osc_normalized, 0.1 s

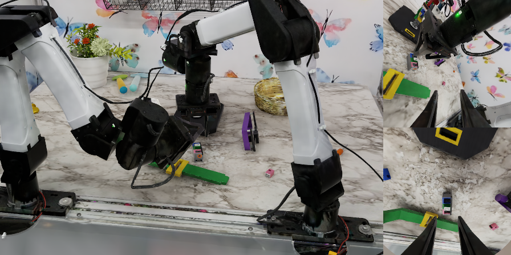R 244 -33 71, 1 1 -100, 24 -97 0, 37. L 120 -38 134, 83 -52 -20, -15 -55 82, 35. Camera -722 -154 617, 87 12 -48, 14 -99 0

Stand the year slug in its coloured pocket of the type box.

[0.000, 0.000, 0.000, 0.000, 0.000, 0.000, 0.19, 0.006, -0.075, -0.049, 0.104, -0.025, -0.023, 0.13]
